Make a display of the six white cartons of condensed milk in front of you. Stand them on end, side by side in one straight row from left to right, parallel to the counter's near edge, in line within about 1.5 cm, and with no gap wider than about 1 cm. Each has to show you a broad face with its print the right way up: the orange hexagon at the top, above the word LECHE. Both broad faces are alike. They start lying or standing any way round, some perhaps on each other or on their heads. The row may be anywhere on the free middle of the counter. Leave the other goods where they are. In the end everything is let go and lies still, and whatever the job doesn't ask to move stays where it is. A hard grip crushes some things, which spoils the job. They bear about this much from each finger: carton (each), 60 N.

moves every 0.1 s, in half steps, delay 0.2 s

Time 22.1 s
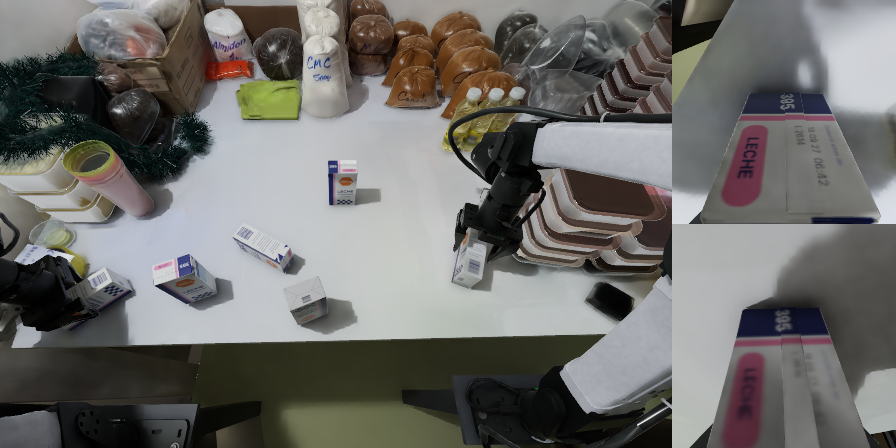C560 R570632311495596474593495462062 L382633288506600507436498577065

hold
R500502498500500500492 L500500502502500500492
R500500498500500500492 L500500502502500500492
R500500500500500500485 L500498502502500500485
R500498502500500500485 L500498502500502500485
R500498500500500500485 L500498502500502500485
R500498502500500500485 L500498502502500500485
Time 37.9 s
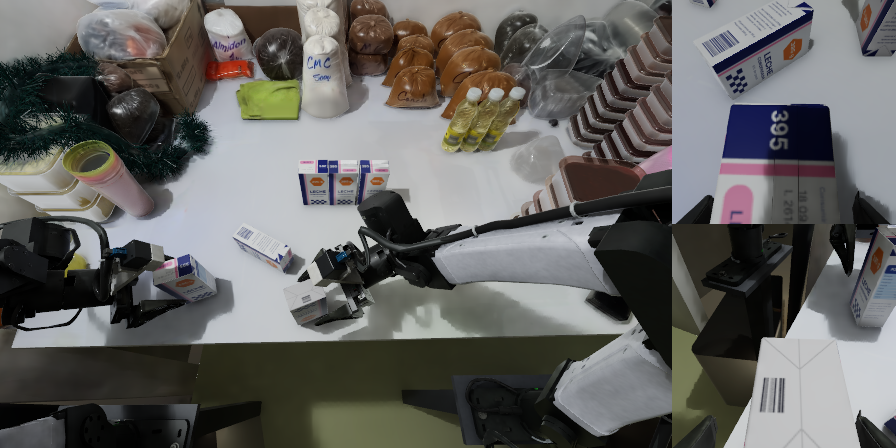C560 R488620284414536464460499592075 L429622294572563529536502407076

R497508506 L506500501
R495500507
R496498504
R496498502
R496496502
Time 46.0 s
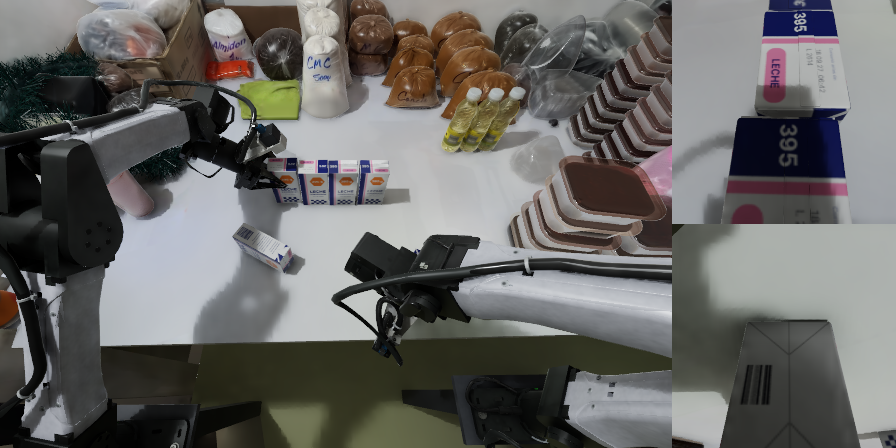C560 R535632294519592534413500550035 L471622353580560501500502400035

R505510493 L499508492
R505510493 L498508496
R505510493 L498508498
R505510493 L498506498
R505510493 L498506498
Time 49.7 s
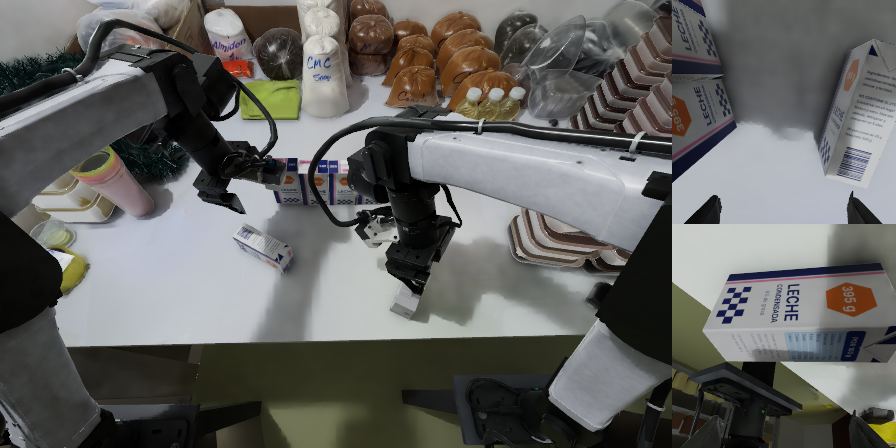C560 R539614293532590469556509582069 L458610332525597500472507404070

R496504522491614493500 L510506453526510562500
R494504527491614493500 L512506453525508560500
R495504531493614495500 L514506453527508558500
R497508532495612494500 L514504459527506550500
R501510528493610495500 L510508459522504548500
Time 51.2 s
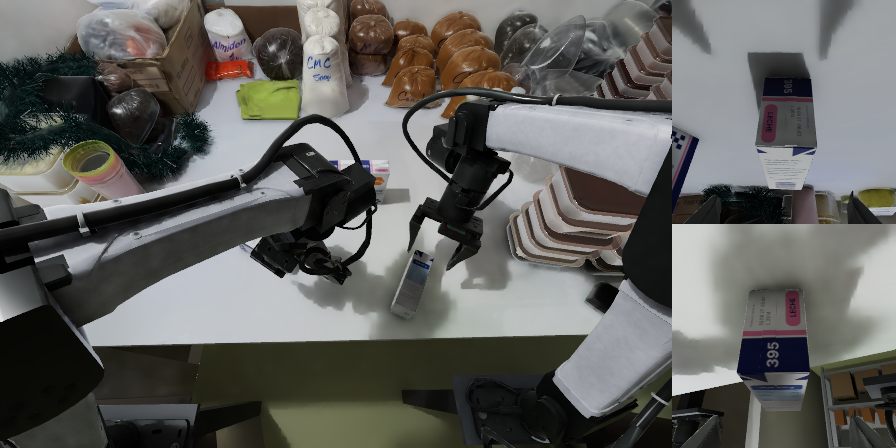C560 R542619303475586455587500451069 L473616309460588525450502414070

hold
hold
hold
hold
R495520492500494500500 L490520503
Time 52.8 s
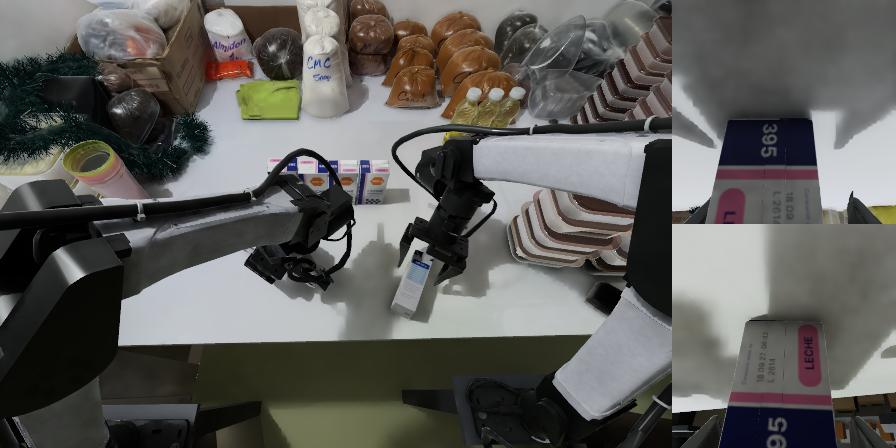C560 R539629300474587459588504453069 L465632311456587524450498414070

R495518488492496497500 L497500512
R493518489494496497500 L497498512
R495514492496496498500 L495498510
R498506496 L499498506
L500498504
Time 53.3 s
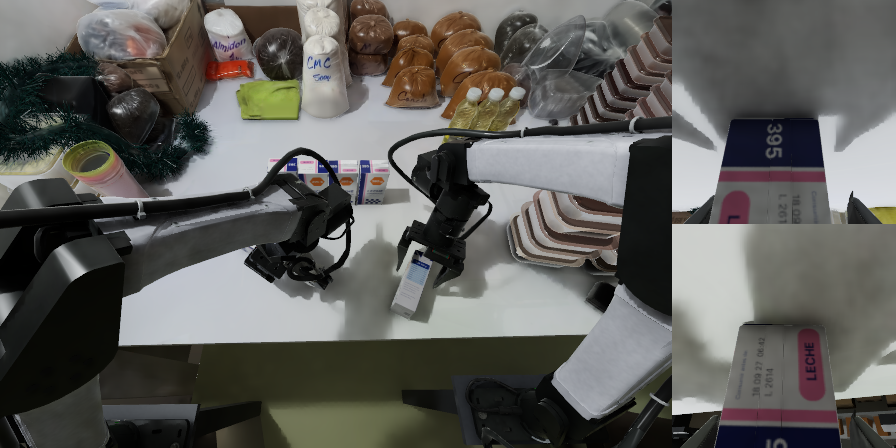C560 R539631298475587456589502454069 L465632312456587524450499414070

hold
hold
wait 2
R500500500500500500492 L502498502500500500492
R500500500500500500492 L502498502500500500492
R500500500500500500485 L502498502500500500485
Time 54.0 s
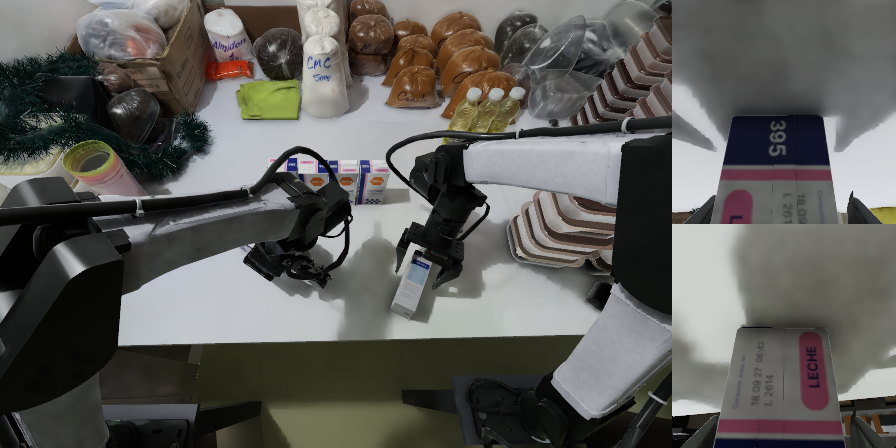C560 R538632298476586456589502454067 L464632313457587524449499414068

R500500500500500500485 L502498502500500500485
R500500500500500500485 L502498502500500500485
R500500500500500500485 L502498502500500498485
R500500500500500500485 L502498504500500498485
R502500500500500498485 L502498500500500500485
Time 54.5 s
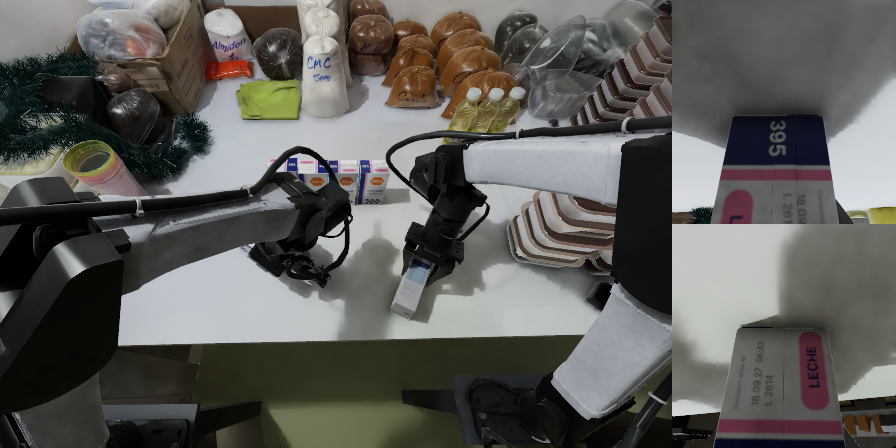C560 R538632298476586456589502454044 L464632313457587524449499414045

R502500500500500498485 L502498500500500500485
R502500500500500500485 L502498502500500498485
R502500500500500500492 L502498502500500498492
R502500500500500500492 L502498500500500500492
R502474500502496504492 L500472500500500500492
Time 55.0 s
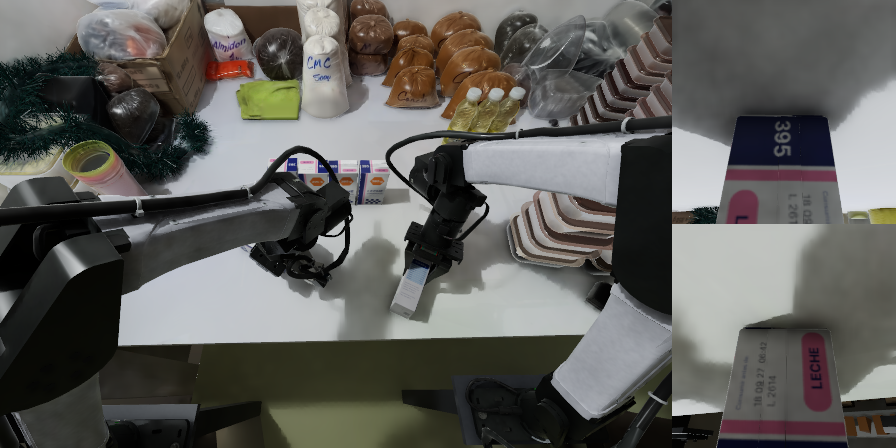C560 R538632298475586456589502454035 L465632313457587525449499414035

R502448500505492510490 L500446500
R502420518517472533490 L482412502501498490490
R496394547531458557490 L467384509504496480490
R491386583551444578490 L439382514503490462490
R491392597560438589490 L425390515503488445490
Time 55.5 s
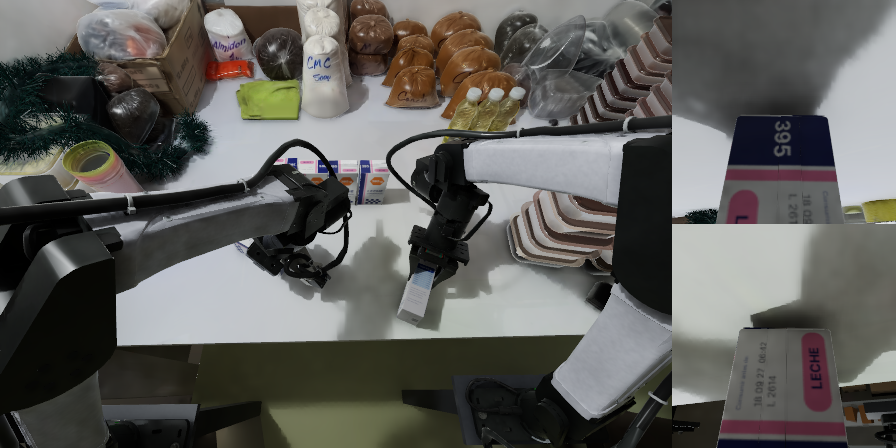C560 R540630295478584451591500459035 L464630311456587520450494414035

R491410597566432590490 L418424521496486434490
R490420593570428590490 L419456517486490429490
R490434593576428586490 L445474533483492421490
R490444591580428583490 L468474541482496415490
R490448591586430581490 L499462560488496409490
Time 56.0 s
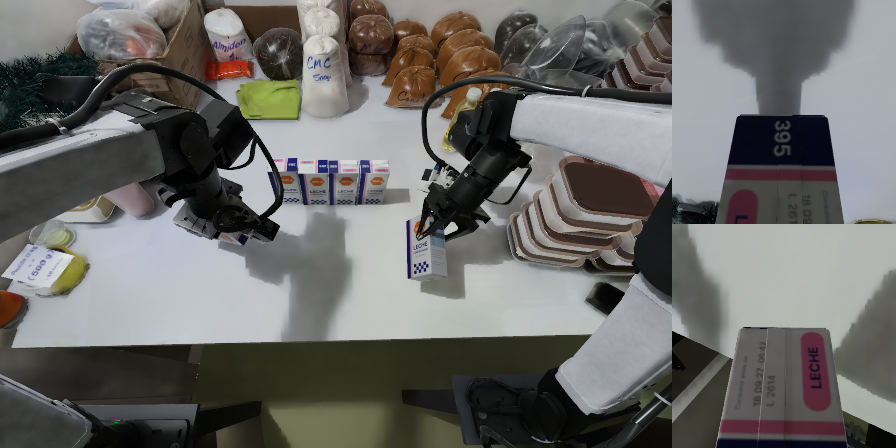C560 R542616313454582466586550505035 L443614318487599510466505406035

R489448597593432578490 L523456580491494404490
R489446601599436575490 L550462584489492403490
R487446604603438571490 L568462584489490401490
R488448608606442567490 L590464582491488400490
R486450610610446564490 L602462581493486400490
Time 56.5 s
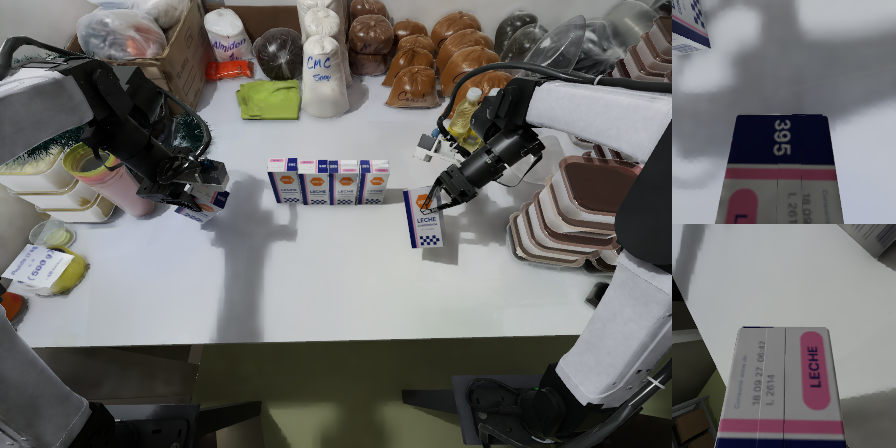C560 R544615329435573478548562562035 L435613333535594499483506402035

R479464606610452558490 L603478571491486404490
R475476601607456555490 L598490563490484409490
R468486573580466545490 L579496549491486426490
R466488551558476537490 L564492538493488442490
R477476534537488529490 L548476522496492460490
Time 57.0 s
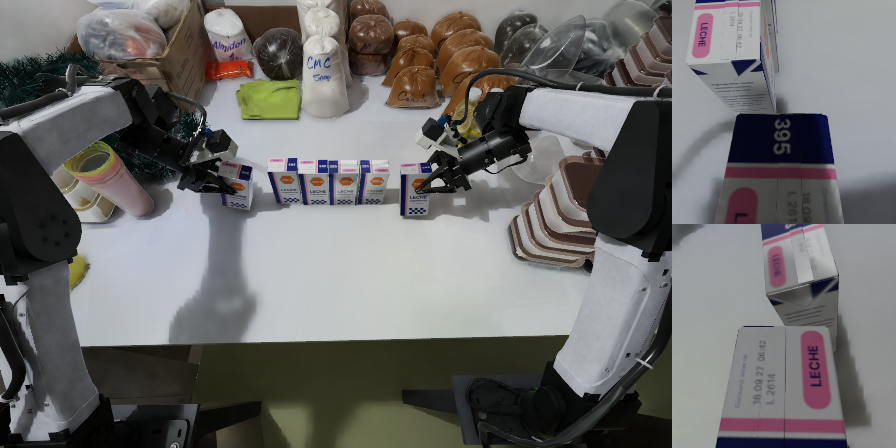C560 R543620347421562494508520598035 L447620347574568498494503400035

R486472519522494522490 L537474511497496470490
R489472507512496517490 L530474501498498476490
R489470507508498517490 L528472499498500478490
R488470505505498516490 L528474499498500480490
R488470505505498516490 L528474497498500480490
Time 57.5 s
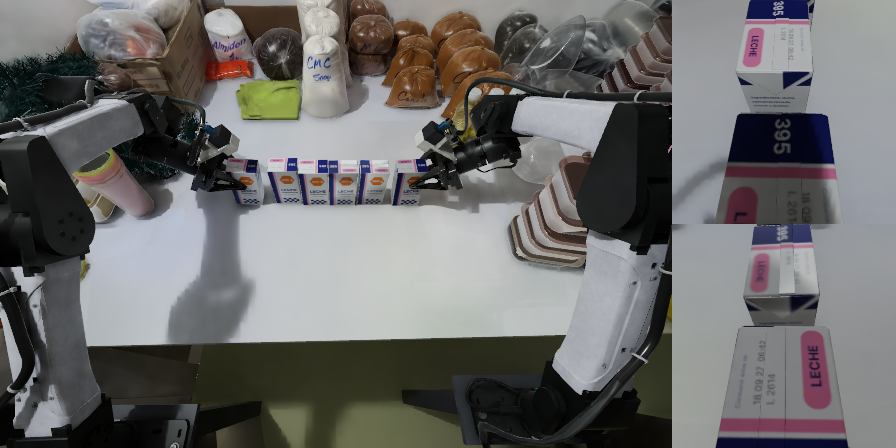C560 R541622352417556499500503600035 L450622352582558501500502400035

R490470505505498516490 L526472498498500482490
R490470505505500514490 L524474498501502484490
R493472507505500512490 L518478496501502488490
R496478504503500508490 L512484497501502490490
R498482504503500506490 L504488500
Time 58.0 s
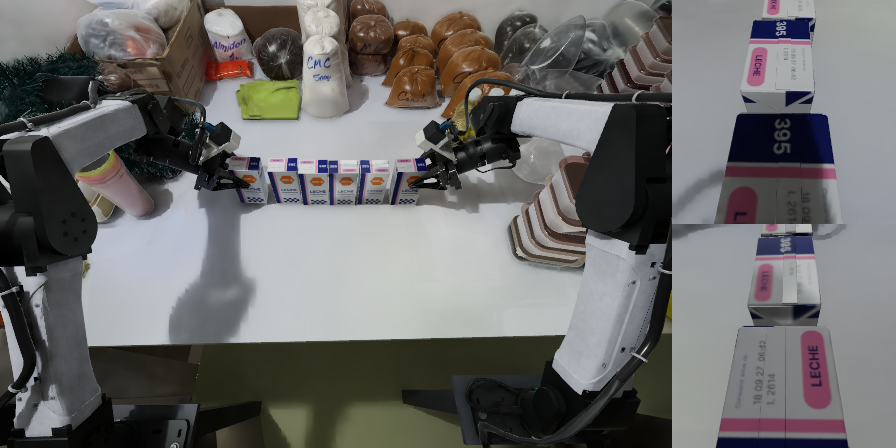C560 R540621352415553498499502600035 L452620352585553501500501400035

R501486506 L500492500
R501490506 L498496502
R503492506
R502494504
R502496502
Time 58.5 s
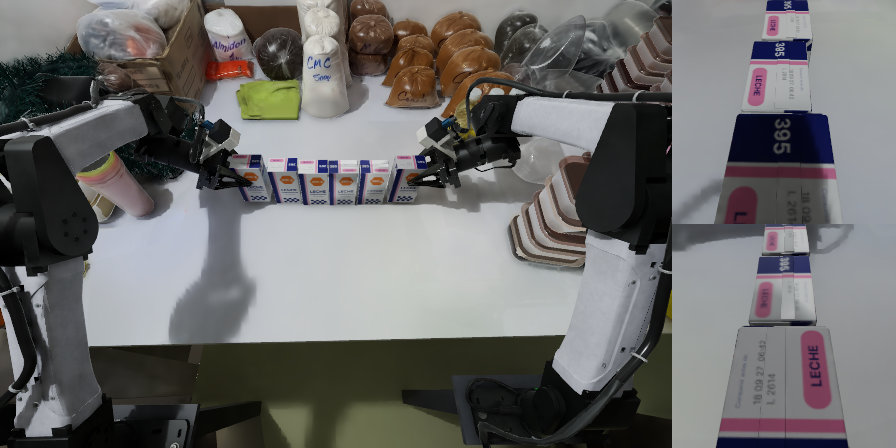C560 R539619352413550499499501600035 L454619352587550500500501400035

hold
hold
hold
hold
hold
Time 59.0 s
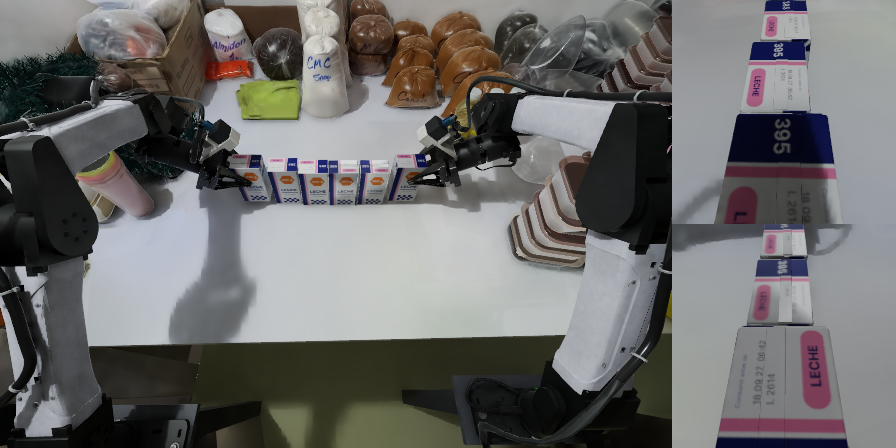C560 R539618353413550499499500600035 L454618352587550500499502400035

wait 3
R490508499 L510512495
R480518500 L519524492500500502490
R482522498 L519528488
R483528487492500499490 L516526480492498503490
R484530481488500497490 L511514485494498503490
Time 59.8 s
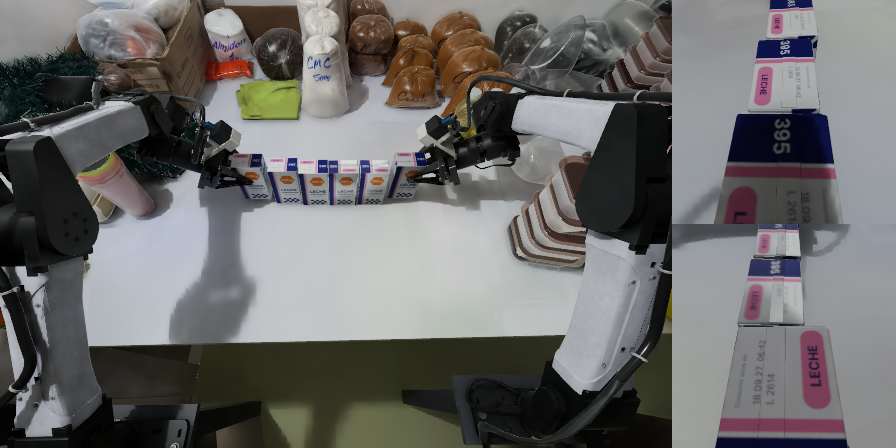C560 R539618355413550501499496600035 L454620353587550502499505400035

R489530485490500497490 L505508488
R491528485490502497490 L505508488
R493526485490502499490 L503508486
R492526483488500499490 L503508486
R493520485490500499490 L503508486
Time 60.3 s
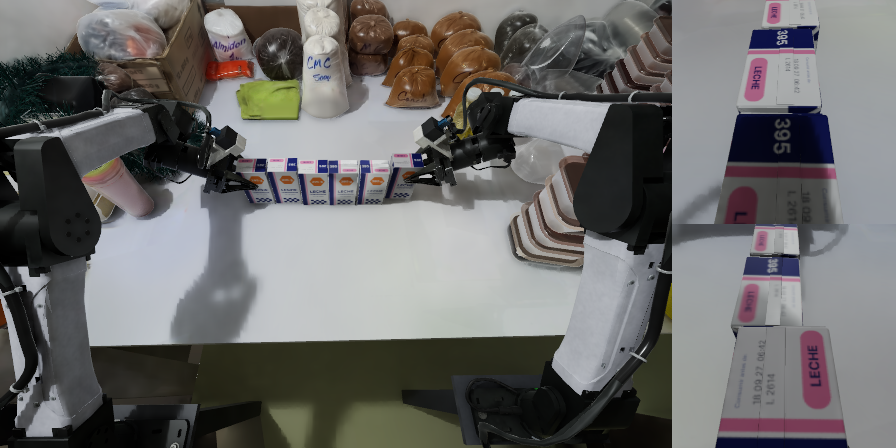C560 R538620355413550501499496600035 L456622352587549502500504400035

R493520487492500499490 L503508486
R493520487492500499490 L503508486
R495514490494500499490 L503508486
R498508496 L503508488494500505490
R500506500 L503508490494500505490
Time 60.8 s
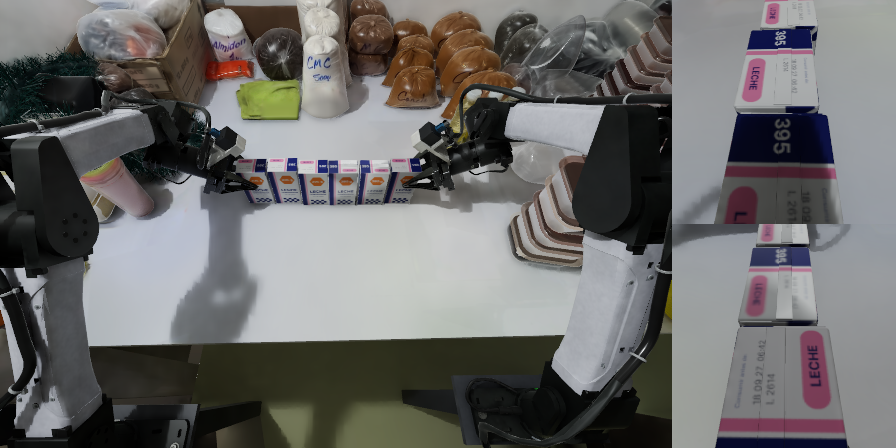C560 R537622353413550500499499600035 L456622352587549502500505400035

R500504500 L501508494
L502508496
L502508498
L502506498
L500506498
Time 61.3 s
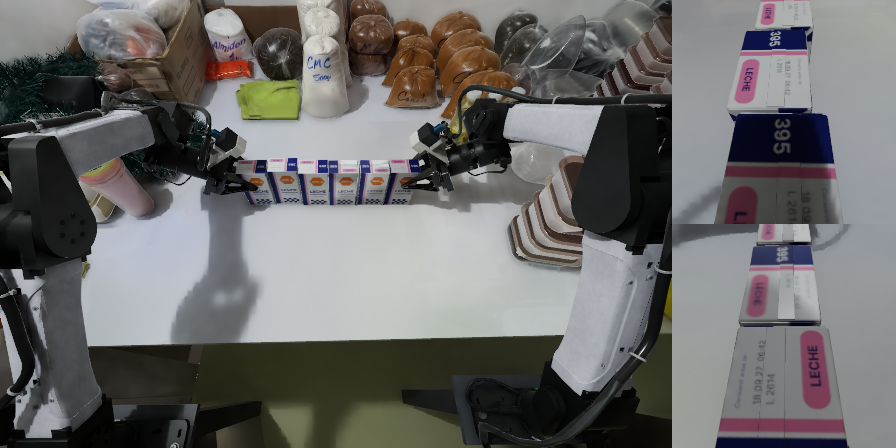C560 R537622353414550499499500600035 L456622351587549502500504400035

L500506498
L500506498
L500506498
L500506498
L500506498
L500506498
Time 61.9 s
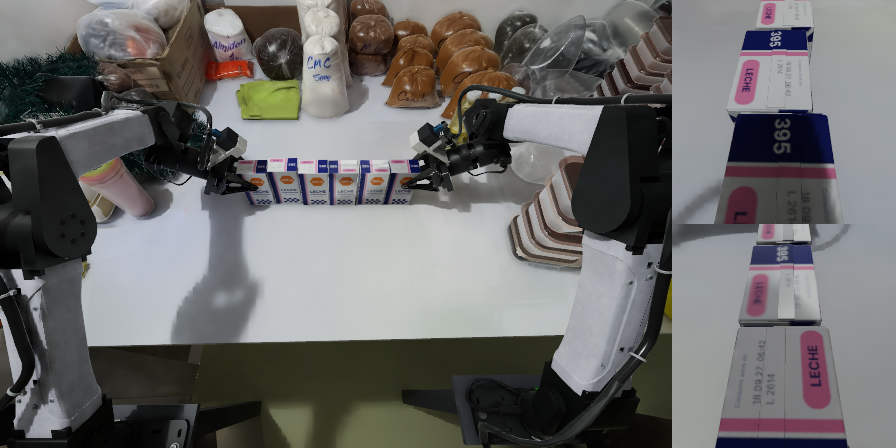C560 R537622353414550499499500600035 L456622351587550502500503400035

L498506498
R500502500500500500537 L498506498500502500538
R500502500500500500537 L500506498500502500538
R502504500500500498520 L498502504502500498521
R504510500 L491498509
R506510499499500494500 L487498509
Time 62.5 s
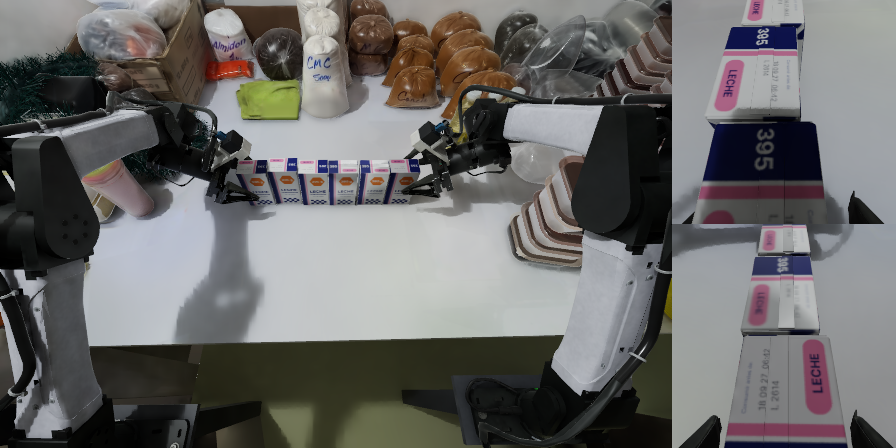C560 R536621353412548499499500600070 L458623350586552500498502400071

R506510499499500494500 L493498507
R514498501499500488520 L484486505502498502521
R522486500498500482520 L476474506501498508521
R533458507504500474510 L465450509504498520510
R543434514511500465500 L455426518511500531500
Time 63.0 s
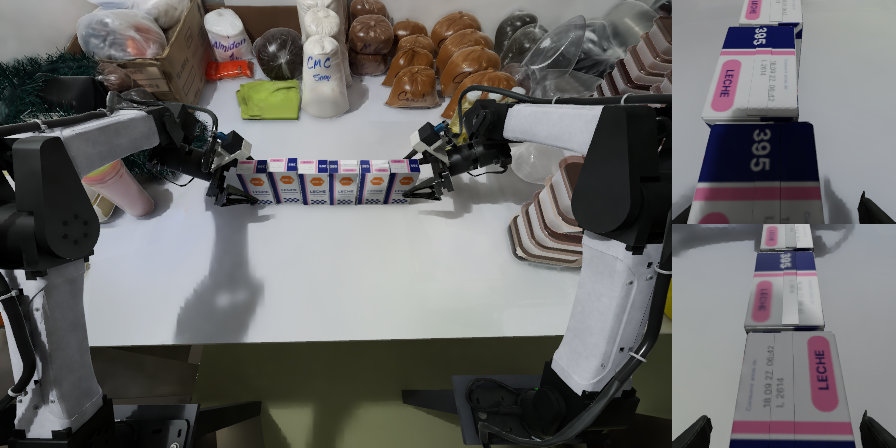C560 R537622351413550498499503600086 L457623349585552499498500400087

R548414516517500462500 L454410520515500537500
R550398518519500462500 L454400520517500537500
R545390506519510466500 L459398508517490535500
R542396496519518470500 L462396497517480531500
R537404465512536477500 L467400467510462523500
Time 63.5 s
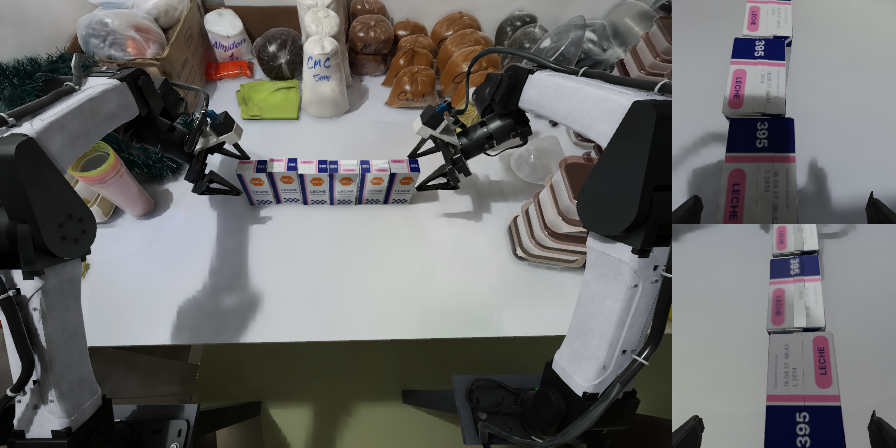C560 R542611350424565495500508600090 L451612348576565496498496400091

R532416437503550484500 L471406442504448518500
R529434417493562491500 L477420420495436510500
R524444409490568495500 L480434413492430505500
R519462422488562499500 L485454423490436501500
R514474436488554499500 L488468439488444499500
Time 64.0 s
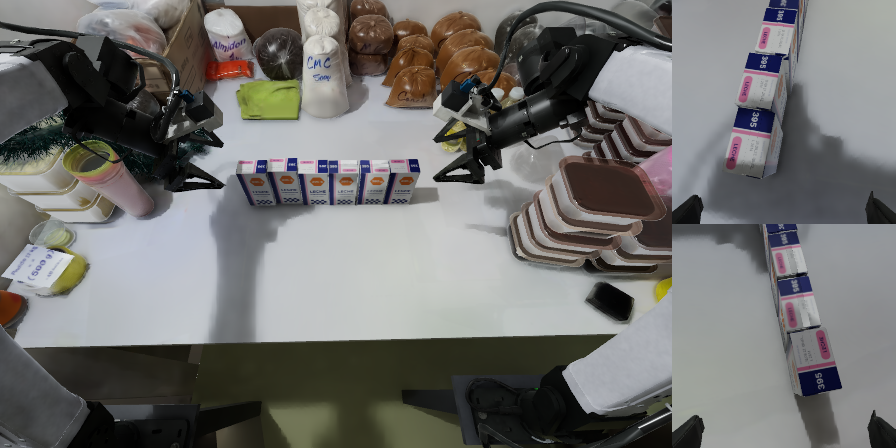C560 R546594341434573518523497597090 L446596339566573519521506402091

R511490465488536499500 L495482468488464501500
R511500483490522499500 L499492486490478501500
R510504497494512499500 L498496498496486502500
R508502497498508498500 L500494498498492502500
R506500497500506498500 L500490500502494502500
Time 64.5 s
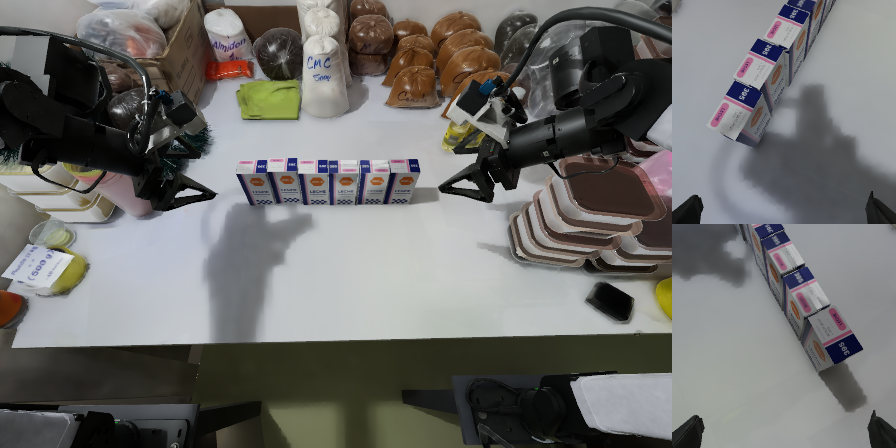C560 R548590331439574530545501589090 L444591329559574531545502411091

R506500497 L502486500
R506496499 L502486500
R504494500 L502490500
R502494500
hold
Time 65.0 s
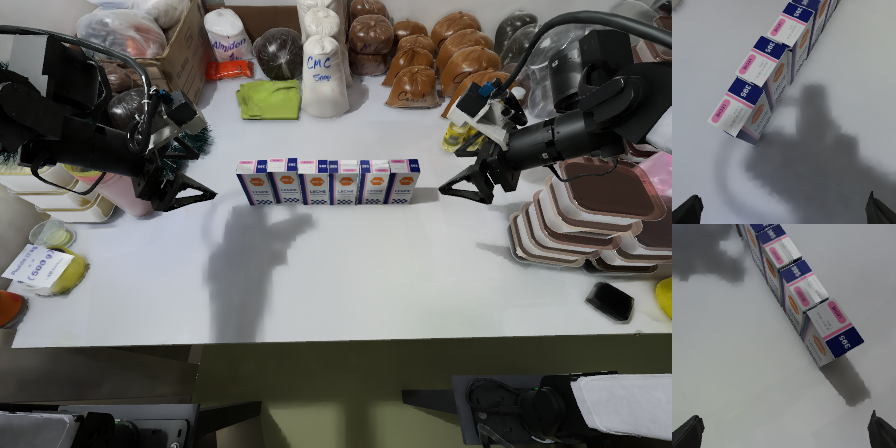C560 R548591331440575530548503588090 L444591329558575532547501412091

hold
hold
hold
hold
hold
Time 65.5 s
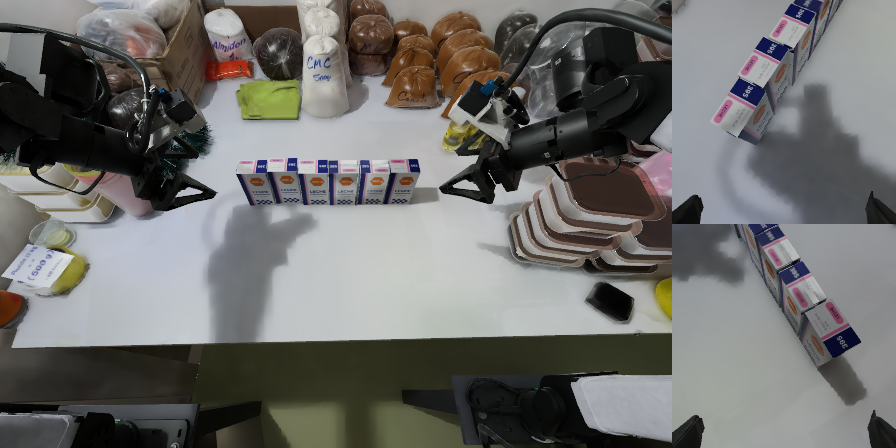C560 R548590331441574531548502588090 L444590329558575533548502412091

hold
hold
hold
hold
hold
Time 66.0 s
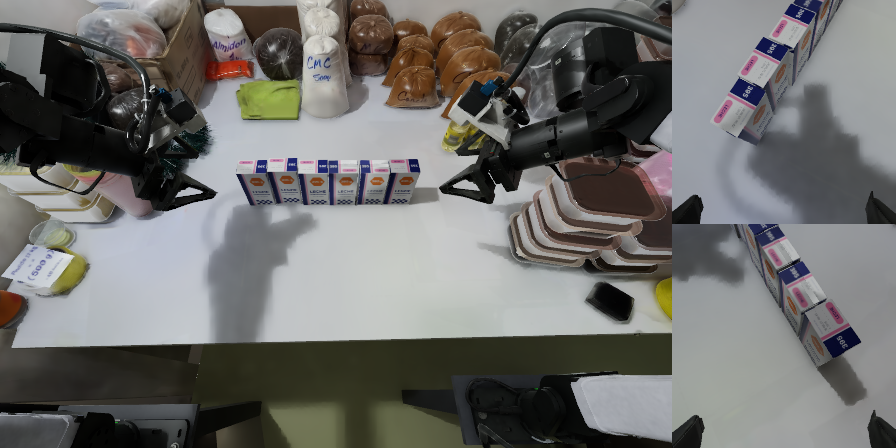C560 R548590331441574531548502588090 L444590329558575533548502412091

hold
hold
hold
